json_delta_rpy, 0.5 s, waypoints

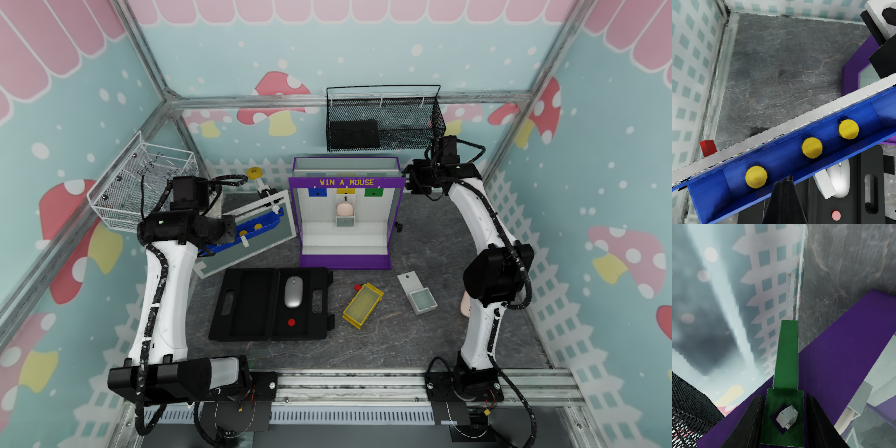R 548 -182 269, 67 36 -65, -70 1 -72, 28. L 310 331 301, 57 5 -82, 10 -100 0, 0. Camera -126 37 881, 62 1 -78, 0 -100 -1

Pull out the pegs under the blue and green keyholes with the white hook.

{"right": {"position": {"x": -2.0, "y": 2.4, "z": -1.8}, "rotation": {"roll": 0.4, "pitch": 0.7, "yaw": 0.9}, "grip": 0.29}, "left": {"position": {"x": -0.1, "y": 0.1, "z": 0.1}, "grip": 0.01}}
